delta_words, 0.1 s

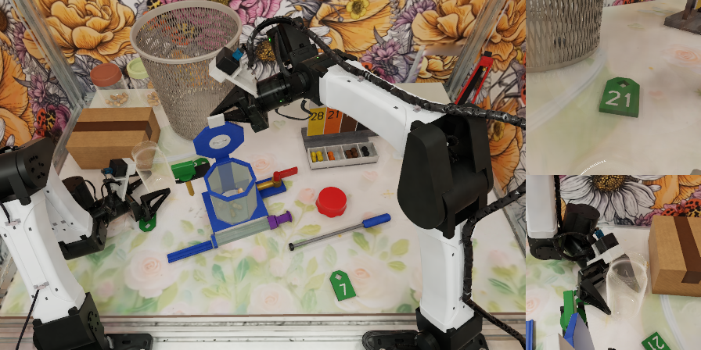R -98 461 492, -92 38 -7, -8 -1 100, 0. L -287 692 500, 71 17 69, 70 -6 -71, 85. Camera 721, -3 80 60, 100 3 0

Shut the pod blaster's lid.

R right 17 down 18 near 47 tipaway 1 tipright 9 L right 6 up 19 tipaway 4 cw 3 open 11
